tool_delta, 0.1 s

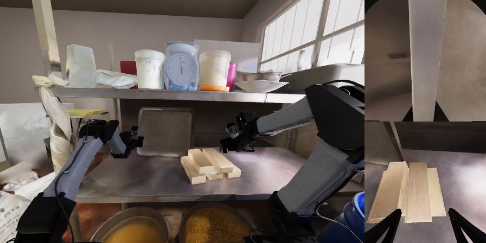R 255 265 618, -13 65 75, 99 1 16, 92. L -297 300 889, 28 -7 96, 96 0 -29, 6. Camera 424, 0 19 98, 100 -2 0

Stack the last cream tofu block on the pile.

R481519471507499495501 L508500500500504501494
